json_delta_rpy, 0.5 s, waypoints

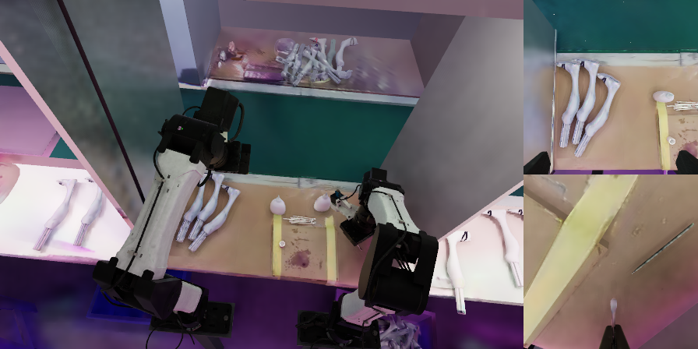R 239 -233 51, 0 0 -100, 59 -81 0, 3. L 284 137 304, 48 0 -88, 0 -100 1, 95. Camera -158 19 902, 57 3 -82, 9 -100 3

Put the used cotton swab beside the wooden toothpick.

{"right": {"position": {"x": 1.5, "y": -2.8, "z": -28.6}, "rotation": {"roll": 0.4, "pitch": 0.7, "yaw": 4.4}, "grip": 0.00}, "left": {"position": {"x": -0.1, "y": 0.1, "z": 0.0}}}
